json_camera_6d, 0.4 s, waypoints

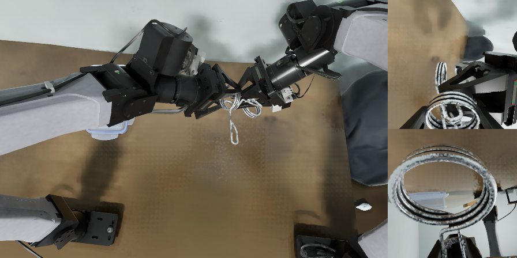R 100 -68 477, -74 41 54, 13 86 -49, 26. L 73 -73 456, 83 2 56, 51 -42 -75, 56. Camera 565, -5 -39 -92
{"right": {"position": [0.100, -0.068, 0.477], "rotation": [0.665, 0.287, 0.690, 0.130, 0.865, -0.485], "gripper": 0.026}, "left": {"position": [0.073, -0.073, 0.456], "rotation": [-0.223, -0.905, 0.362, 0.512, -0.425, -0.746], "gripper": 0.056}}

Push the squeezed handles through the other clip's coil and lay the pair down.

{"right": {"position": [0.098, -0.069, 0.477], "rotation": [0.661, 0.280, 0.696, 0.133, 0.869, -0.477], "gripper": 0.000}, "left": {"position": [0.073, -0.073, 0.456], "rotation": [-0.222, -0.906, 0.361, 0.513, -0.423, -0.747], "gripper": 0.016}}
